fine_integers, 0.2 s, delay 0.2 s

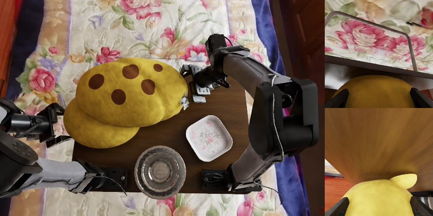R 318 -66 509, -8 60 -80, -97 -22 -7, 92. L 177 353 493, 13 -46 -88, 95 32 -3, 92. Camera 52 1 1187, 27 1 -96, 2 -100 -1
31848,-6643,50883,-20610,16180,6237,9200,17690,35308,49283,15744,22196,-4346,9200

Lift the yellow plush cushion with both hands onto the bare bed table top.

30374,-5315,49663,-20920,15704,6472,9200,17074,34184,47854,15419,21765,-4906,9200
